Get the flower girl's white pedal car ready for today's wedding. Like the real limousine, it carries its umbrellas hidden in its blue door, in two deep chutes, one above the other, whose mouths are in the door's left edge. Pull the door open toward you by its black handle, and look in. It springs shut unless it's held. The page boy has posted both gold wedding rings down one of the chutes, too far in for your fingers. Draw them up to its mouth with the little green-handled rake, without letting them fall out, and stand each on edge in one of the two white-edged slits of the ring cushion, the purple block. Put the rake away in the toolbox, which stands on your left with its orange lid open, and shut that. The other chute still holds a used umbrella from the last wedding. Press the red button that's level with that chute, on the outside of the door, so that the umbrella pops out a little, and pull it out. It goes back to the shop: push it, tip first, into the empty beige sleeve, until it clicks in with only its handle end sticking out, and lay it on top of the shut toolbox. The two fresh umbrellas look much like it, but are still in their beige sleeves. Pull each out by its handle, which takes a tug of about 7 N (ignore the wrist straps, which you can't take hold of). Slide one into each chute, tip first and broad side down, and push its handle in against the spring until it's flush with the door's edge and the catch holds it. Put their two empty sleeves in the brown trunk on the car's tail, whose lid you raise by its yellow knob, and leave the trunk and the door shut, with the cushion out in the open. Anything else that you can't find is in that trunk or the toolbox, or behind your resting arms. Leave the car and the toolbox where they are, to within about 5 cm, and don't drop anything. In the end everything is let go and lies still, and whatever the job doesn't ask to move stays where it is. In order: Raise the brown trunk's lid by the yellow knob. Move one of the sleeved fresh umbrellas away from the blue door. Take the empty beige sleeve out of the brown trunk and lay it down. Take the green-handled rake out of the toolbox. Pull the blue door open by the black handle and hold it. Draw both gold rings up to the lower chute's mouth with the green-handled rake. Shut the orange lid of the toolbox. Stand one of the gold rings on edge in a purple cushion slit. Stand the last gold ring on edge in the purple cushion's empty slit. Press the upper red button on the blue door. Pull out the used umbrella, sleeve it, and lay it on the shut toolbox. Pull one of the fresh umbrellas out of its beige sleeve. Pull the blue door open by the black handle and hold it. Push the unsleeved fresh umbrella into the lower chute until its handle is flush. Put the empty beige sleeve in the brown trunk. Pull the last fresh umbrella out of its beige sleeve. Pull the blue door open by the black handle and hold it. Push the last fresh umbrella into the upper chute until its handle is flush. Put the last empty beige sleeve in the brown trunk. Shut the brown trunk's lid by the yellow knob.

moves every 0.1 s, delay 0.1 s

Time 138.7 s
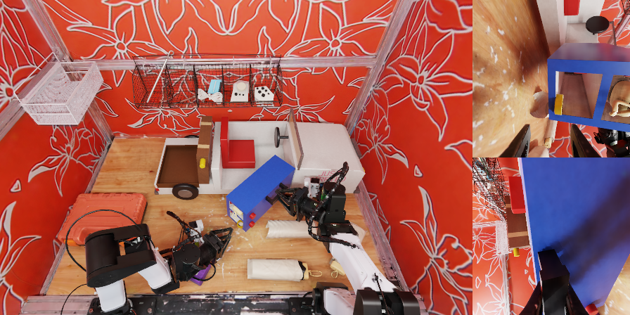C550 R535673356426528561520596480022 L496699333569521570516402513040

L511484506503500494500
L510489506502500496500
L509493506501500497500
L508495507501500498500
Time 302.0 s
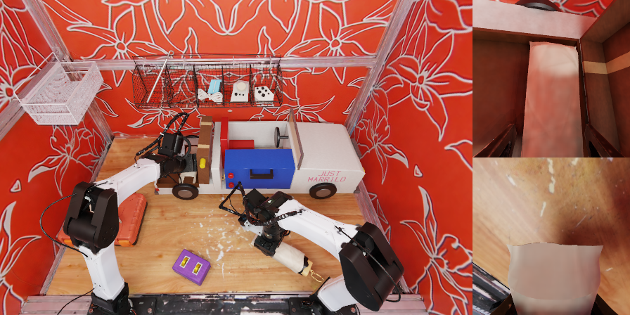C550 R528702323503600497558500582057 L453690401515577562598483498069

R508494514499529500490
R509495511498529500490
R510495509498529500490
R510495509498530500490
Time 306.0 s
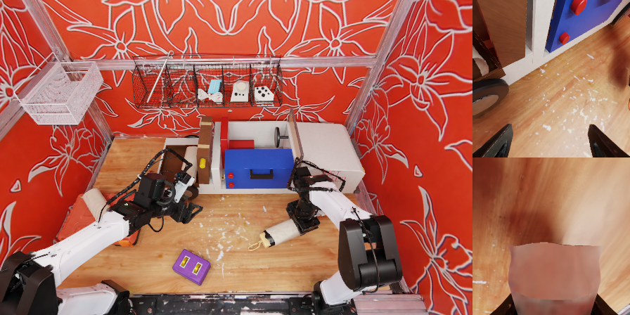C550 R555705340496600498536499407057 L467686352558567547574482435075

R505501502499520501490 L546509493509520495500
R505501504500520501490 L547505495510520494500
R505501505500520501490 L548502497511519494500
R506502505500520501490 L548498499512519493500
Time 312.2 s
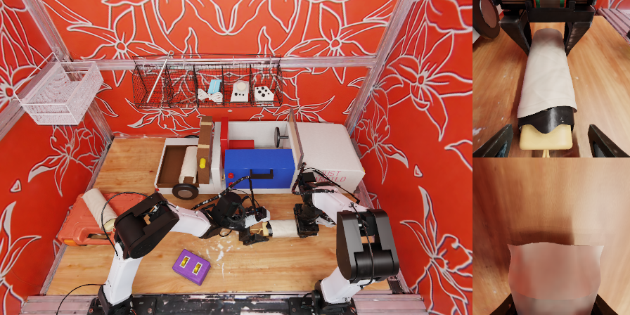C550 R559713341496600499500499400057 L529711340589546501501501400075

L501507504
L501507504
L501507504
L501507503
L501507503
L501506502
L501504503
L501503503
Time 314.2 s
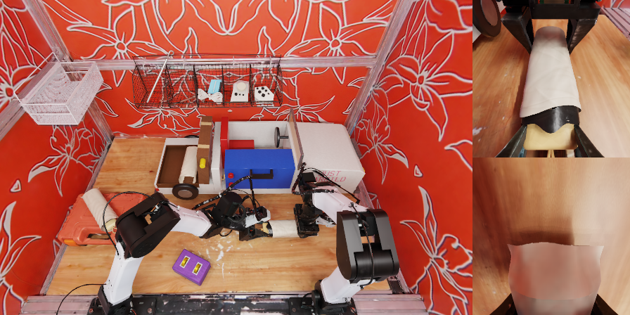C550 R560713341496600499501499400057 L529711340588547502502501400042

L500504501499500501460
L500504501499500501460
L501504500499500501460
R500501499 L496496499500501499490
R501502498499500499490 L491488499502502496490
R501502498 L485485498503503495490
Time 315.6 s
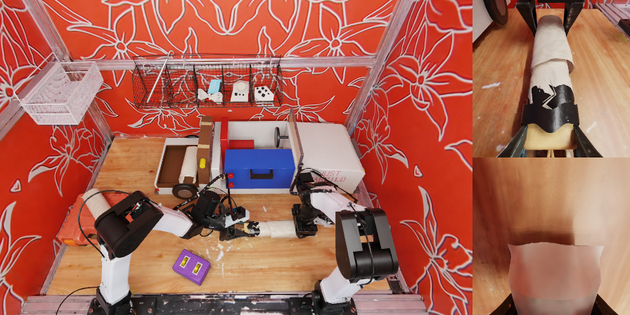C550 R558713341496600499502499400057 L511711340589546501501501400042

R506502498 L467490489500505498490
R506501499 L464491489499505498490
R506501499 L462493487499505498490
R506501499 L467493487499506498490
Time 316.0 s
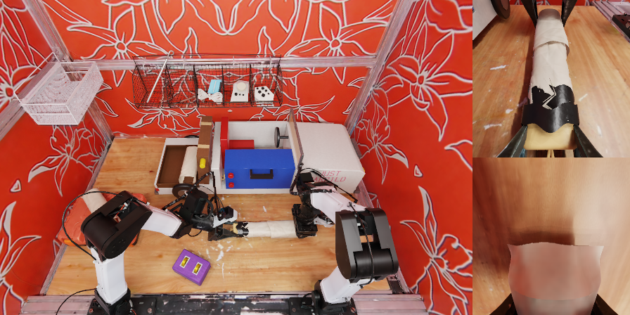C550 R558713341496600498502498400057 L500711340589546500501500400042

R506501499 L465490487497504499490
R506501499 L463487486495503499490
R505501499 L468473487495500499490
R503501498 L478458490497498498490
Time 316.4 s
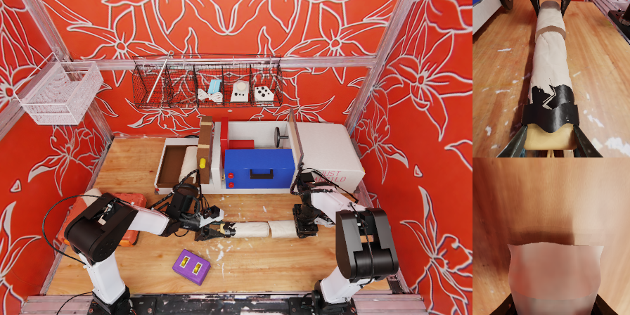C550 R559713341497600498501499400057 L488711339587549501503496400042

R502501498 L489449492499498497490
R501501498500500500523 L491451488502491496490
R501501498500500500523 L489459486504484497490
R501501498500500500520 L484469480502479498490
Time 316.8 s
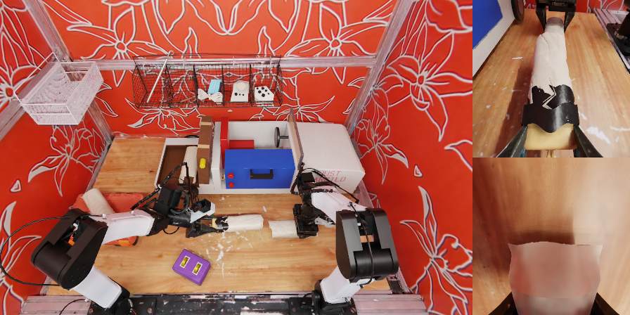C550 R559714341497600498501498400068 L483698338587548508510497401042

R501501498 L484475478501477498490
R501486497 L486480483501479498490
R500471496499500499500 L486485487500481499490
R500457495 L486490490498483500490
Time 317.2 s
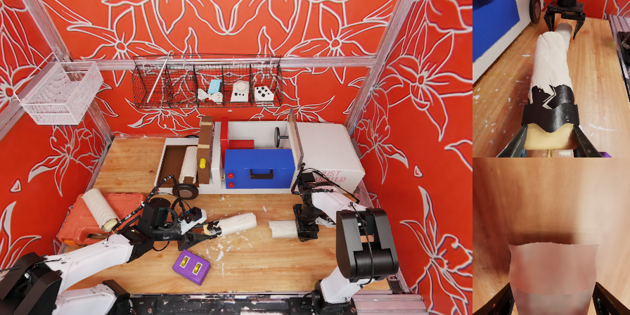C550 R560713341497600497500497400078 L478692330584548525529499404042

R500459497 L488495492498486501490
R495462502508502500484 L486493489499484501490
R490467509514503500484 L482491486500481501490
R491474510513503500491 L485490490501484499490
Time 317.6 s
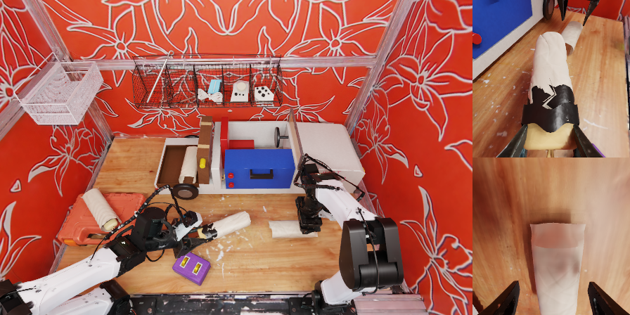C550 R559701342498600503499503400063 L474690324577552536543498410042

R486474516519502500500 L482486491502481498490
R483474520523503500500 L480487491502477499490
R478470522528502500500 L484475482504480496490
R478467523530503500500 L489462481507483491490
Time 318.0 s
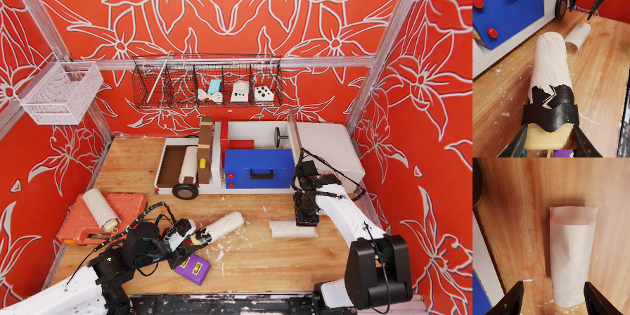C550 R555694346498598519499519402063 L471686318573551546554500416042

R479467524531504500500 L486464488505481492490
R479467526531504500500 L482465493504477492490
R478467525532504501500 L483473492502479495490
R478465526533504502500 L485482488501482497490
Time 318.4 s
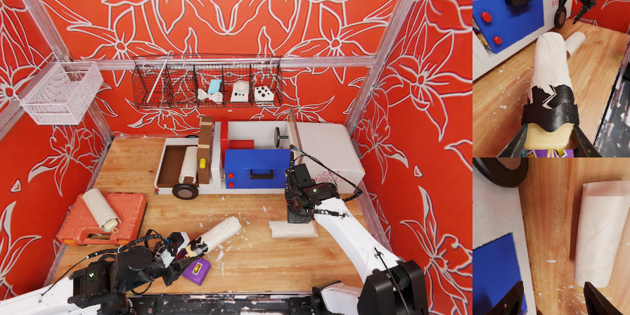C550 R547685351499588547500547412063 L470679307570547554560502420042

R477467523532503502500 L488489499501483498490
R475468520531502503500 L491491512502483498490
R475469520531502503500 L493488520502484496490
R477467521532503503500 L496483517503488494490
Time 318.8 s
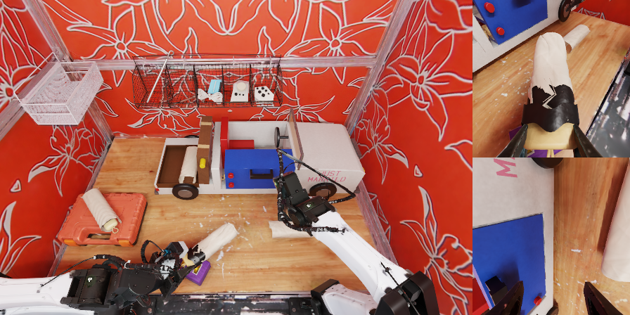C550 R541680354499575566501566425063 L468681304564552557565504424042

R480463524534505504500 L498479512503491491490
R481458526536505505500 L499478510504493491490
R480458525537505505500 L500478509504494491490
R477458523537504505500 L500479508504494492490
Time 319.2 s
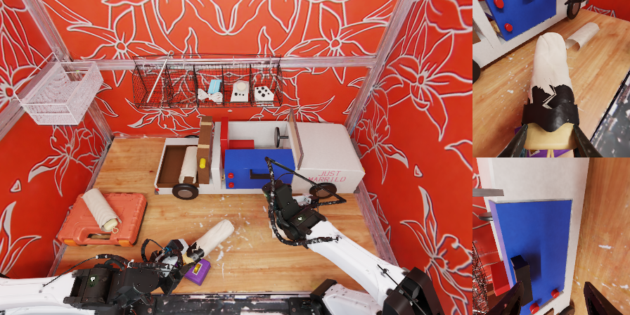C550 R534675358500556583501583444063 L467682306561552560568505427042

R475465520534501504500 L500479508503495492490
R475472519531500504500 L500479508503495492490
R480477524523498504500 L501479508503495492490
R483478530517497505500 L501479507503495492490
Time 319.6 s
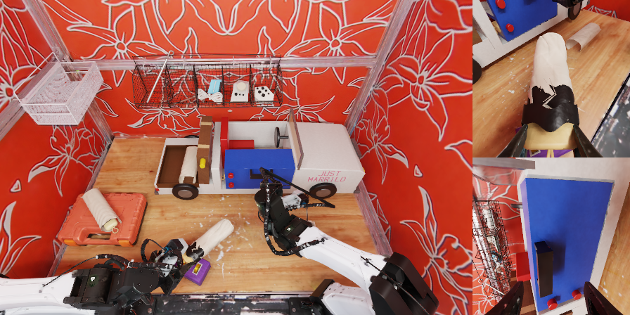C550 R526673364500532595501595468063 L467682306560552560568505427042

R489480536512497505500 L501479507503495492490
R492483539509497505500 L501479507503495492490
R491480528509496505500 L501480507503495492490
R488479515508495505500 L500480507503495492490
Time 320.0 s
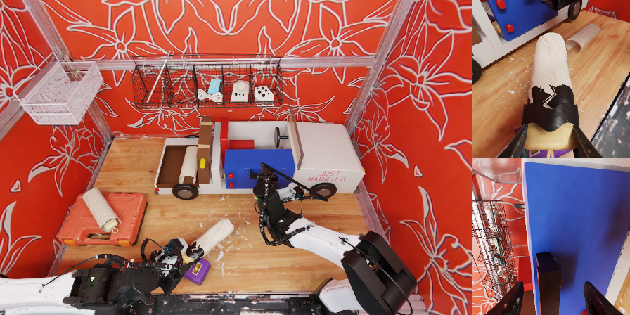C550 R526674375502529596501596471063 L467681306560551561569504428042

R488479506508495505460 L501482506503496493490
R489481504507495504460 L501484505503497493490
R490482504506496504460 L501484505503497493490
R490482503506496504476 L501485505503497493490
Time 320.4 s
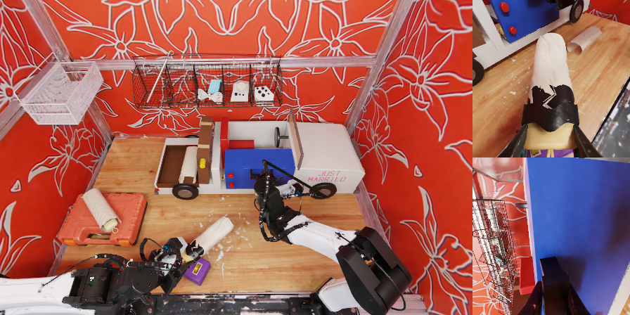C550 R526673375501528596500596472021 L467681306560551562570504428042

R490481503507496504479 L501485505503497494490
R490481503507496504479 L501485505503497494490
R490481503507496504479 L501485505503497494490
R490481503507496504490 L501485505503497494490
R490481504507496504490 L501485505502497494490
R491481504507496504490 L502486504502497494490
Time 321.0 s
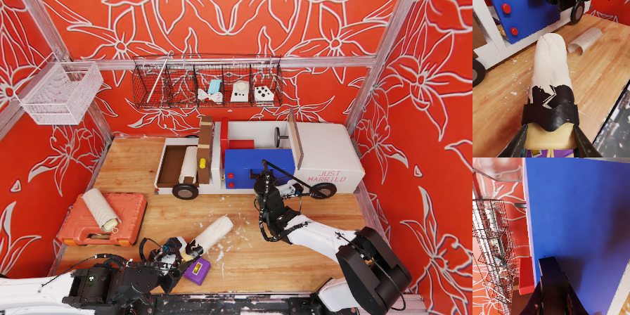C550 R526673375501528596500596472021 L467680307560550562570504429042

R492481504507497504490 L502488503502498495490
R491483495506489503490 L502492502501499496490
R489485487506480502490 L501494502501499496490
R489487478505472502490 L502494501501499496490
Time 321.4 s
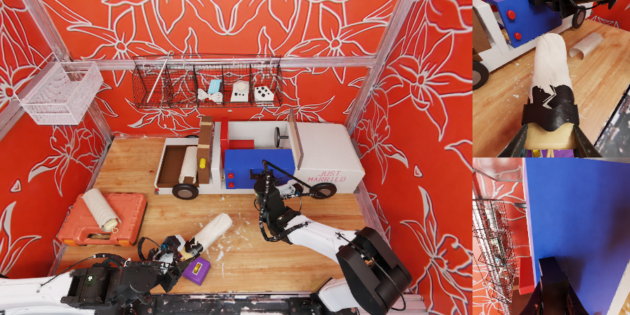C550 R526673374497528596501596472021 L467678307560548564571504430042

R490488473505467501490 L502494500501500497490
R491492471504465501490 L502496501
R492495469502465500490 L501496501
R493495469502465500490 L501496501
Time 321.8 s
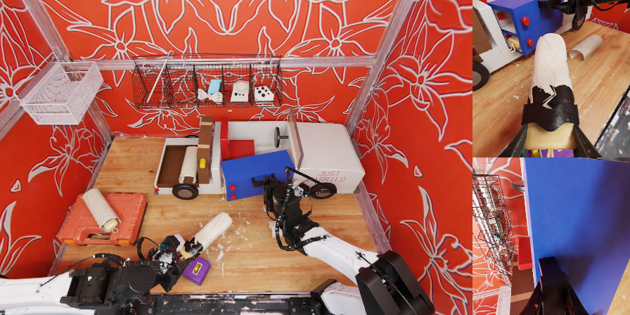C550 R528673368475528593507596473021 L467678308560547564572503430042

R493495470502466501490 L502496500
R499494474503470501490 L502496500
R505494477503474501490 L502496500
R506492479503475501490 L502496500
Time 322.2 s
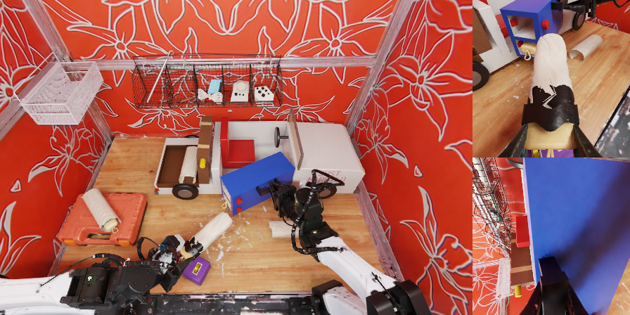C550 R531673362450528582514596476021 L467678308560547564572503430042

R506491480504476501490 L502496500
R505490484504478501490 L501496501
R505488487504481501490 L501496501
R505488490503484501490 L502496500
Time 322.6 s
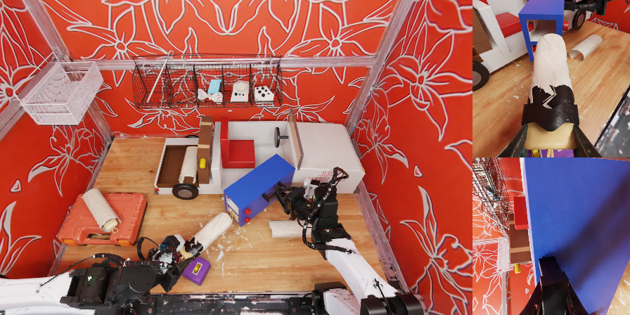C550 R534673359437528572518596479021 L467678308560547564572503430042

R505488492503487502490 L502496500
R505489494503489502490 L502496500
R503488496503492502490 L501496501
R503488496504494501490 L502496500
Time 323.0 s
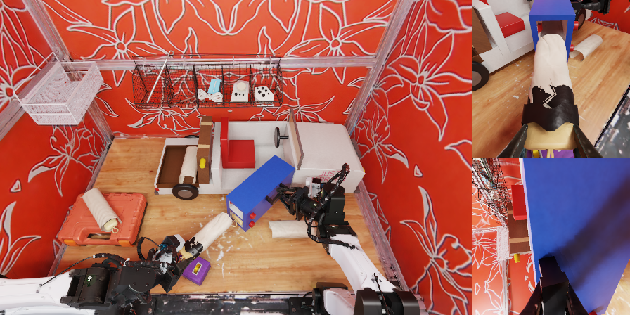C550 R536673357429528565520596481021 L467678308560547564572503430042

R504491496502497501490 L502496501
R504494495501498501490 L502496500
R504496494500499501490 L502496501
R504496494 L502496500
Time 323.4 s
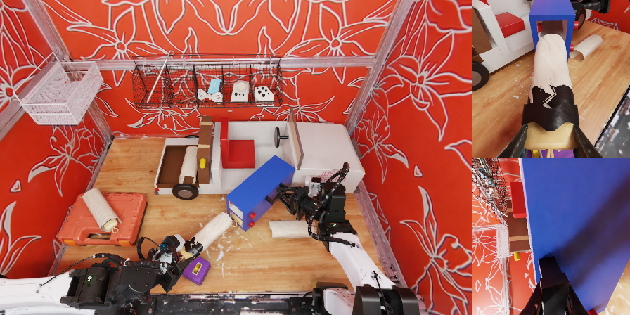C550 R536673357428528564520596481021 L467678308560547564572503430042

R504496494 L502496500
R504496494 L502496500
R504496494 L502496500
R504496494 L501496501
R504496494 L501496501
R504496494 L501496501
R504496494 L502496500
R504496494 L502496500
R504496494 L502496500
R504497494 L502497500
R504496494 L502497500
R504496494 L502497500
R502498496 L508493503500499501490
R501499498 L514489507500497504490
R501499498 L518488509499496506490
R501499498 L517490510499496505490
R501499498 L513493510500496504490
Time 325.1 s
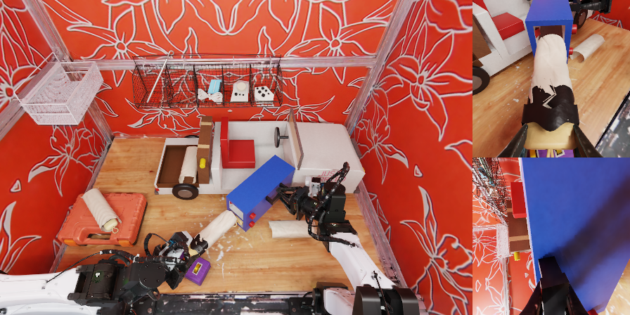C550 R536673357428528564520596481021 L471675309556551565573507432042

R501499498 L511495510500496504490
R501499498 L514492509500498503490
R501499498 L517491508
R501499498 L522497509500504497490
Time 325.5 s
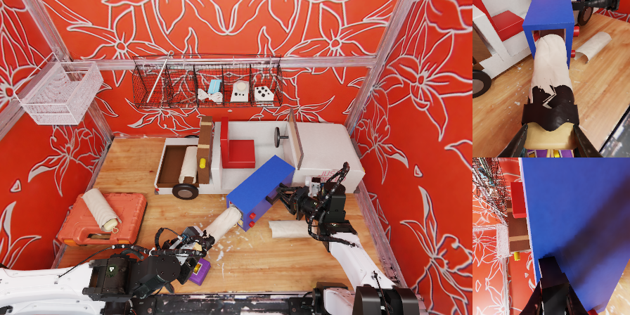C550 R536673357428528564520596481021 L476673312551554567575511434042

R501499498 L526505511500509494490
R501499498 L525509517500511490490
R501499498 L525511519501513487490
R501499498 L525511520501511489490
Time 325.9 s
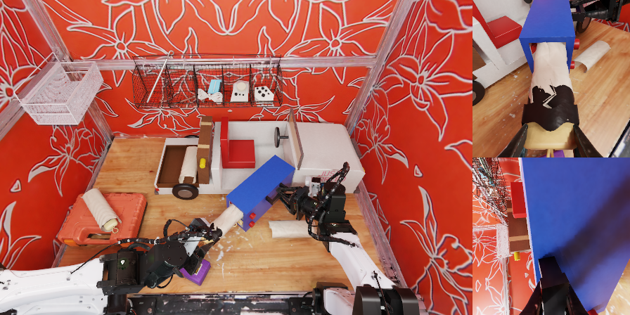C550 R536673357428528564520596481021 L481675318555551566574506433042

R501499498 L527508520501510491490
R501499498 L532499523501507493490
R501499498 L534494526501505495490
R501499498 L526492517501505496490
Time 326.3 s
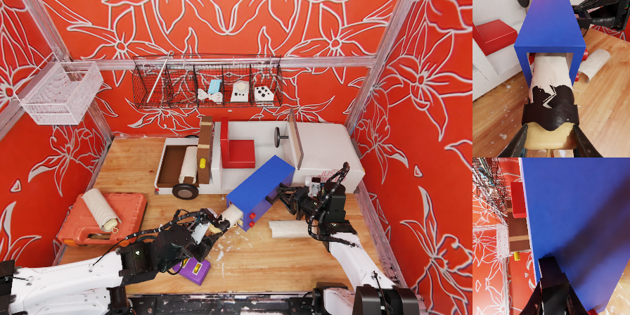C550 R536673357428528564520596481021 L487678327560548564572502431042

R501499498 L527493517501505497490
R501499498 L528494519501505497490
R501499498 L533493524501504497490
R501499498 L534493524501505497490
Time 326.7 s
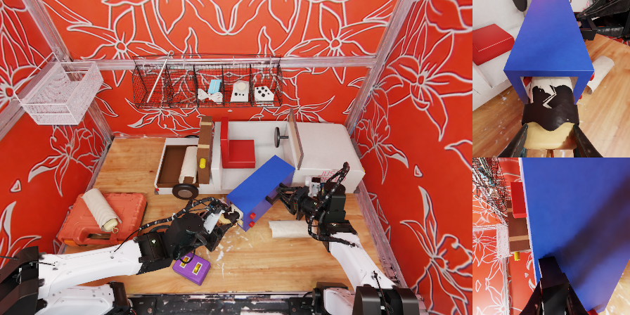C550 R536673357428528564520596481021 L494678334560548563572502430042

R501499498 L527495518501505497490
R501499498 L521496513501504497490
R501499498 L514496506501504497490
R501499498 L510496502500504497490
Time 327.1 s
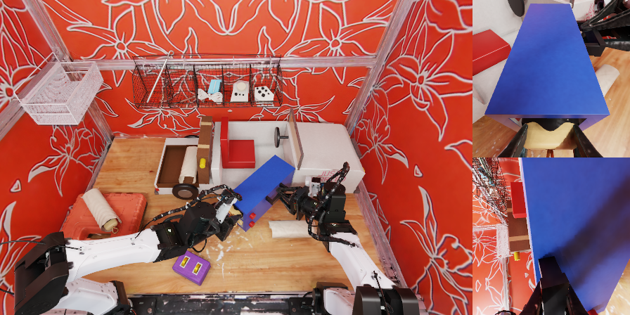C550 R536673357428528564520596481021 L501678341561548563572501430042

R501499498 L508496500500504498514
R501499498 L507496500500504498511
R501499498 L507496500500504498510
R501499498 L507501497499504499500
